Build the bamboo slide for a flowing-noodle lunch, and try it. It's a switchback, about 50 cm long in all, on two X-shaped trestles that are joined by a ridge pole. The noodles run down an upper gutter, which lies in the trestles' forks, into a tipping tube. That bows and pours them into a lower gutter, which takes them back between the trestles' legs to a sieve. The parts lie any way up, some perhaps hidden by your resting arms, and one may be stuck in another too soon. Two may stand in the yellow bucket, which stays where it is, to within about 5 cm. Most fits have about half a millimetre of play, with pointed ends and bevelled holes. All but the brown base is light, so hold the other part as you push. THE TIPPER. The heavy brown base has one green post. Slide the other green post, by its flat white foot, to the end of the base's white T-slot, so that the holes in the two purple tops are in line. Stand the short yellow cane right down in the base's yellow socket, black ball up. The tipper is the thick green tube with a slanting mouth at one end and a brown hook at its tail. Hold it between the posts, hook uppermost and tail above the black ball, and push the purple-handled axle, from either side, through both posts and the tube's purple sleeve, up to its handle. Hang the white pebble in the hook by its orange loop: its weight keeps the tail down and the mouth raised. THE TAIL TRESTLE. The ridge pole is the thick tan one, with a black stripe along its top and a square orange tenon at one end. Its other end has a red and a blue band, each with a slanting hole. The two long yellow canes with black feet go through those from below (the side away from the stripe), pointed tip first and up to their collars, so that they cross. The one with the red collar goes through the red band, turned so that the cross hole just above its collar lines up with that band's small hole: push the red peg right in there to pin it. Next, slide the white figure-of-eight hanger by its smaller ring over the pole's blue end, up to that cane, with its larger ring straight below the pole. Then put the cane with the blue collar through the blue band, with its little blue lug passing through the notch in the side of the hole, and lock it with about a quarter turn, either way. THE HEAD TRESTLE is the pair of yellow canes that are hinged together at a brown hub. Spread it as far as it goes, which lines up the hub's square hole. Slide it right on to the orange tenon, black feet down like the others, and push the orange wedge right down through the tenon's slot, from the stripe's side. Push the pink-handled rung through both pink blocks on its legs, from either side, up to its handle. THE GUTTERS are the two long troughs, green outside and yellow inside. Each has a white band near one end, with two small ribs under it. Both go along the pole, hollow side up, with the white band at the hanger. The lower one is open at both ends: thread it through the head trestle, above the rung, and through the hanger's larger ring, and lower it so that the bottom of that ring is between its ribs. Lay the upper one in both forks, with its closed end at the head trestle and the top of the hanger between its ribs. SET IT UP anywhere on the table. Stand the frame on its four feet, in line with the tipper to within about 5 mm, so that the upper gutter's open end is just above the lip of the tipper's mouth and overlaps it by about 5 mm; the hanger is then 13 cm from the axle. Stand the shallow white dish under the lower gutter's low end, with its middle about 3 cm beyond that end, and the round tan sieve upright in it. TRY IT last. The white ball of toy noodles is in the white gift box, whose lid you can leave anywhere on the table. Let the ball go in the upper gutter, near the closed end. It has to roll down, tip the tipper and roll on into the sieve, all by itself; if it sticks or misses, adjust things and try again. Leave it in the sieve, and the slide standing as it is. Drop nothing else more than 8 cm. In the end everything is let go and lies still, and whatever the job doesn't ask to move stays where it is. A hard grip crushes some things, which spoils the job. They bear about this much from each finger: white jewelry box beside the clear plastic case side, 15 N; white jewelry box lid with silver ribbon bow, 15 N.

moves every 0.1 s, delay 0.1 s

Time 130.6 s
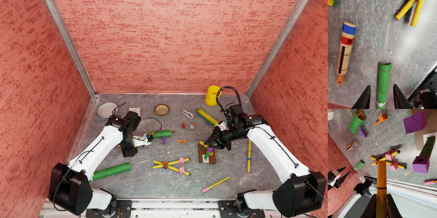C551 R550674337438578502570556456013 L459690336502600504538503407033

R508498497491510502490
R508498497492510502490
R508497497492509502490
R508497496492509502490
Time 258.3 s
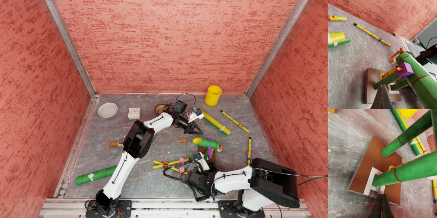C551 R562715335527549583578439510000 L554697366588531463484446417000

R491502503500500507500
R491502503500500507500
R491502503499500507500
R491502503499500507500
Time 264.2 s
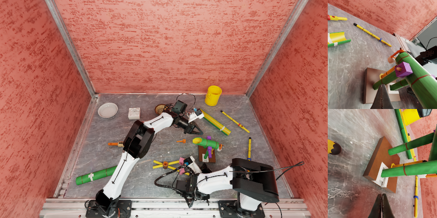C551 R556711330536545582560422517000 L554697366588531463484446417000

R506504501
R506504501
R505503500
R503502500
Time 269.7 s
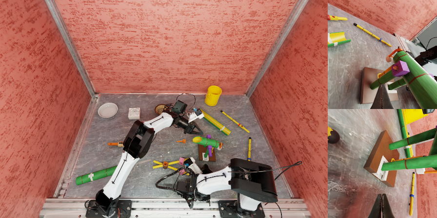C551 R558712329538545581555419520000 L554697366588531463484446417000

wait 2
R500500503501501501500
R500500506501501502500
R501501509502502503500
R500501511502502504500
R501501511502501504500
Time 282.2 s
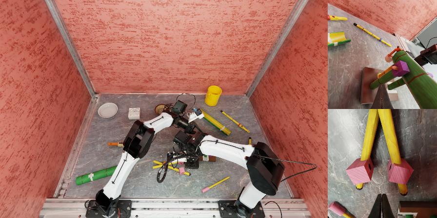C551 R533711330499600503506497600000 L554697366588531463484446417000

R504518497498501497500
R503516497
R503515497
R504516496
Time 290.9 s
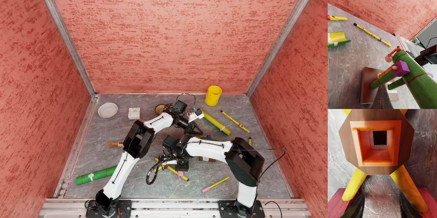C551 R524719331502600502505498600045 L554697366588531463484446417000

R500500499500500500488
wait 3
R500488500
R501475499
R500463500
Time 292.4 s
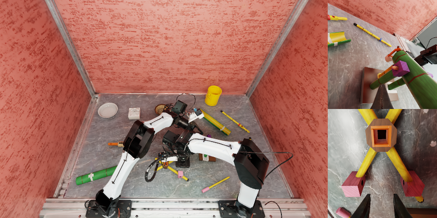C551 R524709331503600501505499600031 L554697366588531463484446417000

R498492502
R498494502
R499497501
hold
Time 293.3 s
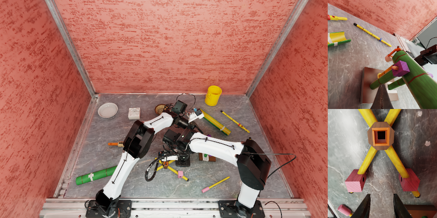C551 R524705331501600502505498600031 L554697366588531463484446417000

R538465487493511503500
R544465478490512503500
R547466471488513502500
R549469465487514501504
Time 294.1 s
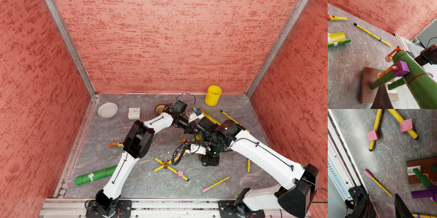C551 R550678320487599495533509594034 L554697366588531463484446417000

R532501486491520501500
R528511498493521500500
R525516508496523499500
R524520515498523499500
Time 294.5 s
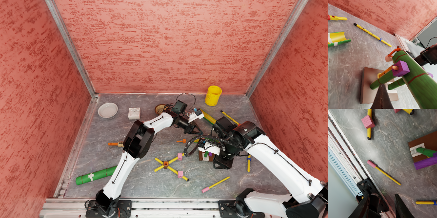C551 R560677318485599494550513585034 L554697366588531463484446417000

R523521520500524499500
R524521523503524499500
R526521524504524498500
R529521523505524497500
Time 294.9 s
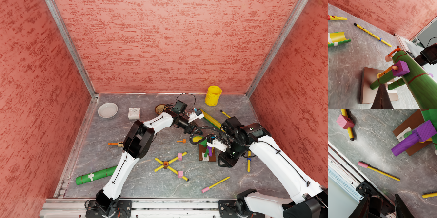C551 R569683322485599498573513568034 L554697366588531463484446417000

R530520523505524497500
R532520521506524497500
R533520520506525497500
R534521518505525497500
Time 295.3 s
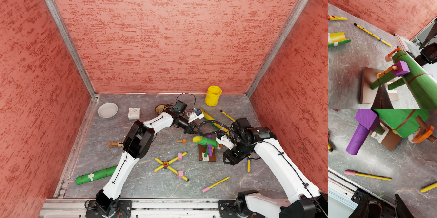C551 R578688326487599505586509550034 L554697366588531463484446417000

R535520516505525496500
R536521514505524496500
R537520511505524496500
R537519509505525496500
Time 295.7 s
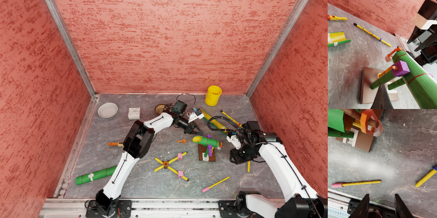C551 R590693328493599512597505523034 L554697366588531463484446417000

R538519507505525496500
R538519504505525495500
R538519502505525495500
R527514503504517496500
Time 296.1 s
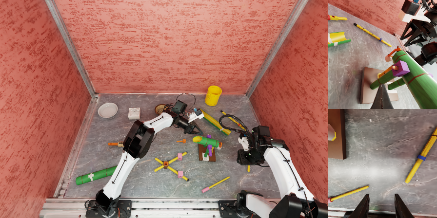C551 R600698328498599516600502500034 L554697366588531463484446417000

R525513502503516496500
R524512501503515496500
R525514498503516497500
R519511499502511497500
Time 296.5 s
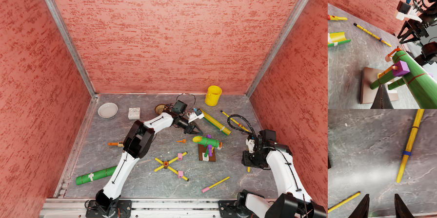C551 R606701326503598519599500484034 L554697366588531463484446417000

R516509500502510497500
R514509501502509497500
R515510499502509497500
R514509498501509498500
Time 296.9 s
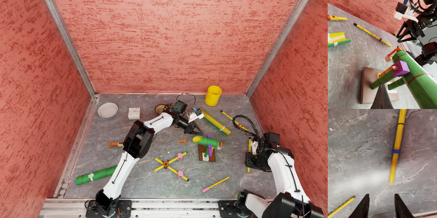C551 R610702325507598520597499474034 L554697366588531463484446417000

R514508499501508498500
R513508499501508498500
R513510498501508498500
R510509498500506498500
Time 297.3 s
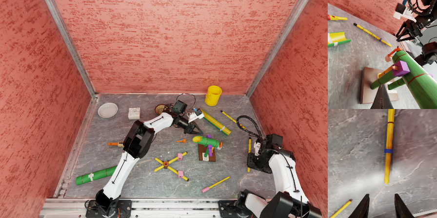C551 R613703324509598520595498468034 L554697366588531463484446417000

R508507500500504498500
R506505501501503498500
R506505501501503498500
R506506501500503498500
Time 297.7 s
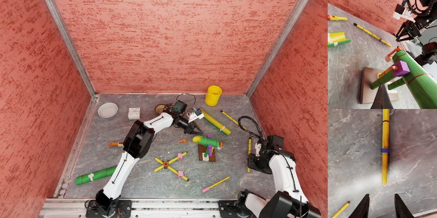C551 R614704324510597520594498465034 L554697366588531463484446417000

R505506501
R504505501
R503504500
R502503500
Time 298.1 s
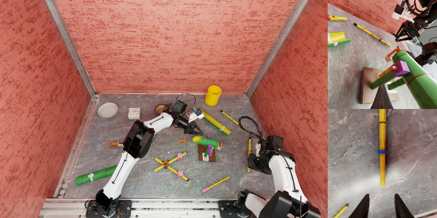C551 R615705324511597520593497463034 L554697366588531463484446417000

hold
hold
hold
hold
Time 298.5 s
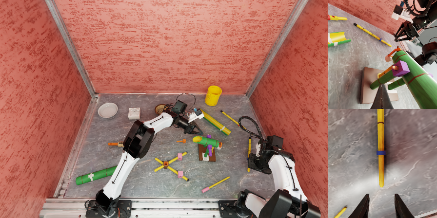C551 R615705324512597520593496463034 L554697366588531463484446417000

R498500497500499501500
R497501494
R496501492501499502500
R495499491502498502500
R495498493502498502500
R493498495501497503500
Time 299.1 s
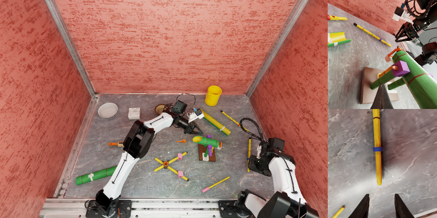C551 R616706322513597521592497460034 L554697366588531463484446417000

R493500497500496503500
R494500497500496503500
R494500498500496502500
R494500498500497502500
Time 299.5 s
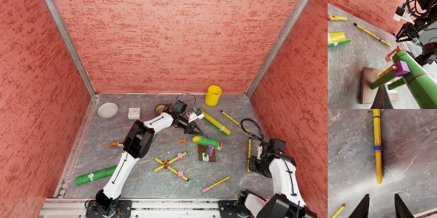C551 R615706321512597521592498461034 L554697366588531463484446417000

R495499498500497502500
R496499499
R498499500
hold
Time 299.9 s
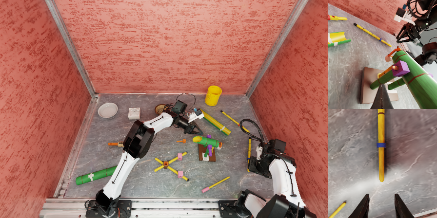C551 R614706321509597521593499463034 L554697366588531463484446417000

hold
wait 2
R502509503
R502518505500501499500
R502518504
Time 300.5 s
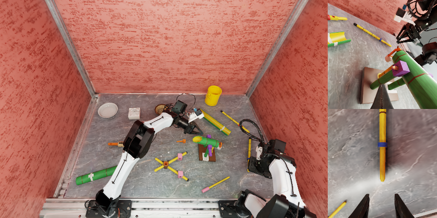C551 R614708321508597521593500464034 L554697366588531463484446417000

R503519506
R505516509502501497500
R506517510502501497500
R505513508501501498500
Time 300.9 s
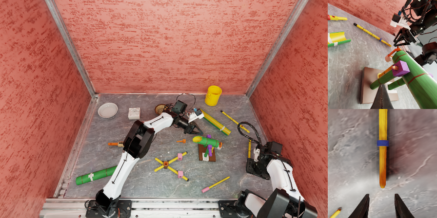C551 R613713321508598520594500465034 L554697366588531463484446417000

R506510508502502498500
R506509507502502497500
R504510506501502498500
R504511505
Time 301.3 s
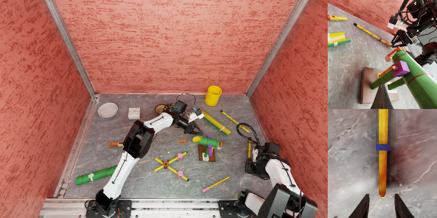C551 R614716322508597521594500465034 L554697366588531463484446417000

R504511505
R504511505
R503508504
R503505504
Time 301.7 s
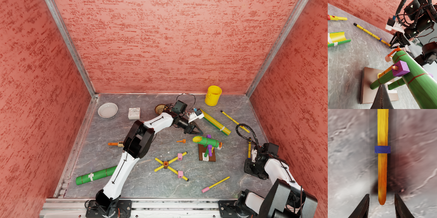C551 R614719323508598520594500465034 L554697366588531463484446417000

R503503503
R503503502501501498482
R502504501500501498482
R502504501500501498490
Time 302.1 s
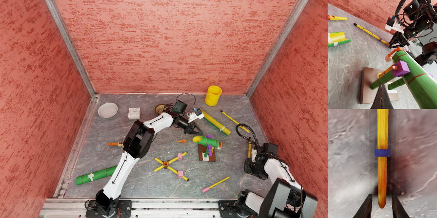C551 R615719324508597522594500465021 L554697366588531463484446417000

R502502501
R502501501
hold
R500501500500501500494
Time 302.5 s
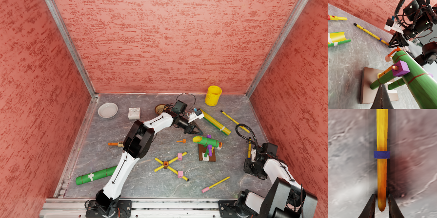C551 R615719324510597522593499464017 L554697366588531463484446417000

R499501499499500500494
hold
hold
hold
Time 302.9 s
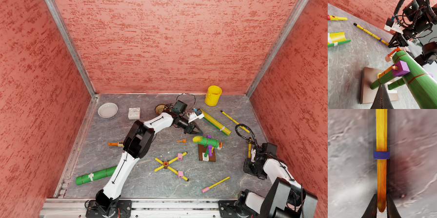C551 R615720324510597522593498464011 L554697366588531463484446417000

hold
R500500499500500501489
R500500499500500501489
R500500499500500501491
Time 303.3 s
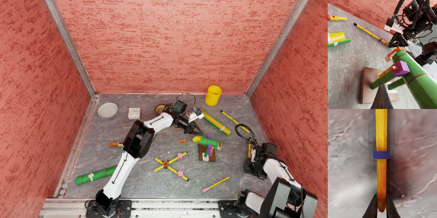C551 R615720324510597522593498464010 L554697366588531463484446417000

R499500500500500500491
R500500499500500500491
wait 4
R499490500 L498507500499498501500
R498481501500498501491 L497515500498497503500
R498472503 L496521500498497504500
R499466506501497500491 L497520501499497504500
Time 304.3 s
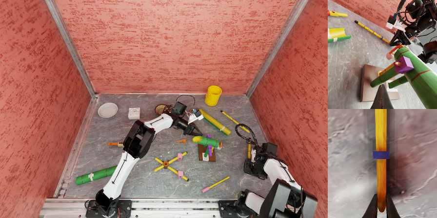C551 R614717323509598520593499464010 L553701365587532463486443419000

R494461511501492500491 L485512496501498505500
R489459514500487500491 L472508489502498506500
R488467513500487500491 L471502489503499506500
R485467513499485501491 L467484491506499503500
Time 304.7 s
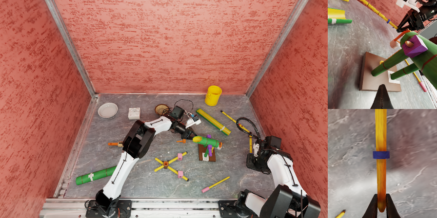C551 R614707327509597522595498470010 L549708362585536463491440420000

R482467511498483501491 L465473492508500501500
R482466512499483501491 L464476488507500502500
R481465514499482501491 L462477489506500502500
R479467513498481502491 L460480489505499502500
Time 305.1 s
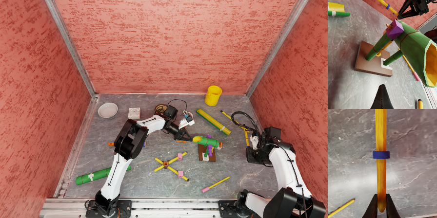C551 R610696332506597523599497486010 L537702359585540465493444417000

R479470512498481502491 L462482489503499502500
R479472515499481502491 L460480490504497501500
R478474516499481501491 L460477491504496500500
R478477518499481501491 L461477490504496499500
